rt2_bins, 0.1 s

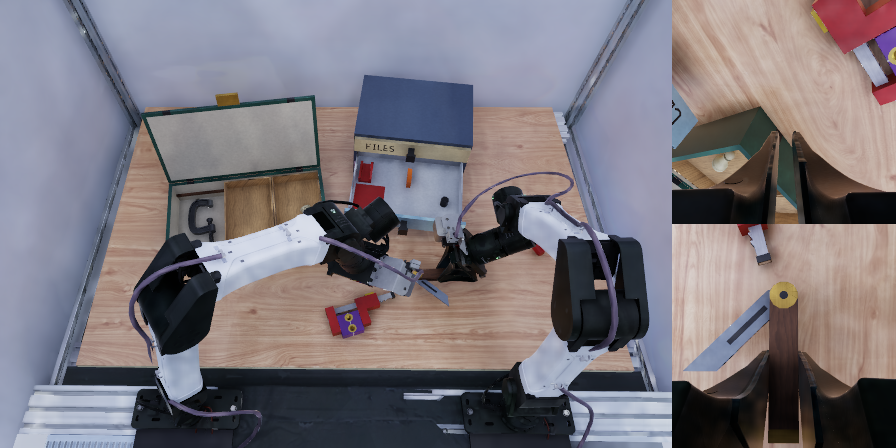R 262 -185 69, -6 80 -60, 100 4 -3, 20. L 257 5 106, 20 -24 -95, -89 36 -28, 10. Camera -176 13 974, 52 2 -85, 1 -100 -1

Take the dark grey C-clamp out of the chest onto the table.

0 128 125 127 128 128 122 235 131 134 129 128 130 131 221
